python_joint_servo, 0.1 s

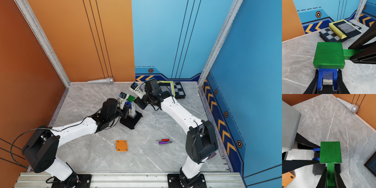R joints 28 98 84 -32 -21 -20, 387 -36 222, 41 62 -67, 83 -55 0, 12. L joints -39 92 55 11 -5 -3, 382 18 185, 75 -50 -44, -54 -84 2, 29. Camera -126 -66 896, 64 0 -77, 0 -100 0
right.servo_j([0.481, 1.705, 1.461, -0.554, -0.375, -0.349])
right.gripper.move(0.012)
left.servo_j([-0.674, 1.607, 0.960, 0.193, -0.083, -0.059])
left.gripper.move(0.029)

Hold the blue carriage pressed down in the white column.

right.servo_j([0.495, 1.710, 1.480, -0.504, -0.380, -0.349])
right.gripper.move(0.000)
left.servo_j([-0.688, 1.620, 0.952, 0.117, -0.055, -0.048])
left.gripper.move(0.023)
